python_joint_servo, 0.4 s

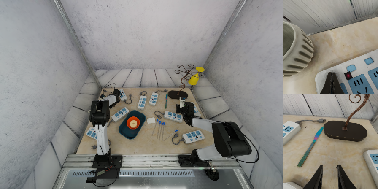R joints 4 90 34 26 4 -1, 420 -289 100, 87 -2 -49, 1 -100 5, 28. L joints -1 129 91 -34 -47 -65, 475 423 42, 23 73 -65, 95 -31 -2, 0. Camera -55 60 801, 66 0 -75, -1 -100 0
right.servo_j([0.072, 1.569, 0.598, 0.456, 0.076, -0.020])
right.gripper.move(0.028)
left.servo_j([-0.013, 2.256, 1.583, -0.594, -0.817, -1.140])
left.gripper.move(0.000)

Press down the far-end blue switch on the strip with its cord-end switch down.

right.servo_j([0.192, 1.690, 0.899, 0.146, 0.106, 0.008])
right.gripper.move(0.000)
left.servo_j([-0.013, 2.293, 1.570, -0.612, -0.761, -1.123])
